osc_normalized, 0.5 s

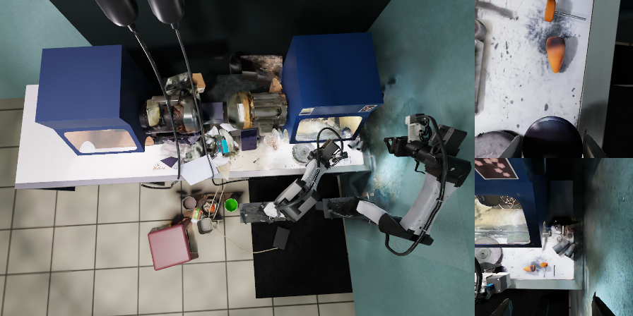R 261 -266 351, 55 1 -83, 0 -100 -1, 59. L 243 -100 63, 10 -48 -87, -99 -13 -5, 45. Camera 74 336 1190, 18 -1 -98, -6 -100 0

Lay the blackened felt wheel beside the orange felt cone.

[0.000, 0.000, 0.000, 0.000, 0.000, 0.000, -0.31, 0.031, -0.057, -0.143, 0.046, 0.042, 0.003, 0.26]
